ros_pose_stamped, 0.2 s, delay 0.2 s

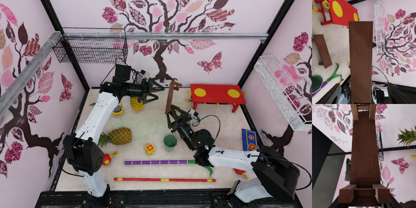R 312 -9 311, 80 53 30, 13 33 -93, 48. L 383 45 347, 14 -94 -32, -13 -33 93, 73. Camera -118 65 880, 63 -1 -77, -1 -100 0
right_pose: {position: {x: 0.3119, y: -0.0086, z: 0.3108}, orientation: {x: -0.491, y: 0.333, z: -0.306, w: 0.745}}
right_gripper: {position: 0.0476}
left_pose: {position: {x: 0.3835, y: 0.0454, z: 0.3471}, orientation: {x: 0.811, y: -0.012, z: 0.094, w: 0.577}}
left_gripper: {position: 0.0731}

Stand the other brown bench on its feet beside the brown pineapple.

right_pose: {position: {x: 0.3105, y: -0.0099, z: 0.3167}, orientation: {x: -0.484, y: 0.329, z: -0.306, w: 0.751}}
right_gripper: {position: 0.0365}
left_gripper: {position: 0.0737}
